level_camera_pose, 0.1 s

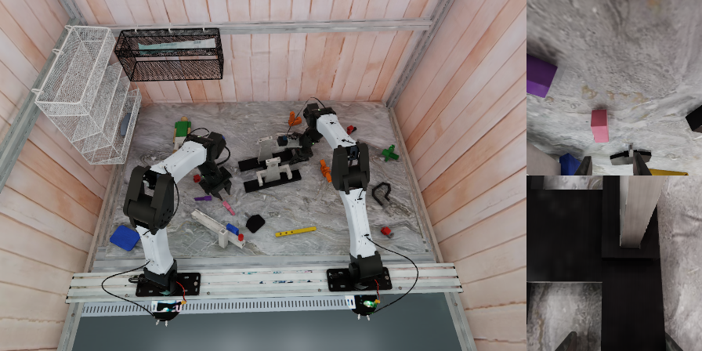R 95 952 621, -57 81 -13, -24 -1 97, 58. L -149 911 433, 25 94 -22, 78 -6 63, 28. Camera 966, -1 87 49, 100 1 0
R524738405443581487476499597058 L463728358525594478578494563028

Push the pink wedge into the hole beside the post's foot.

L463726357524594477578495563028
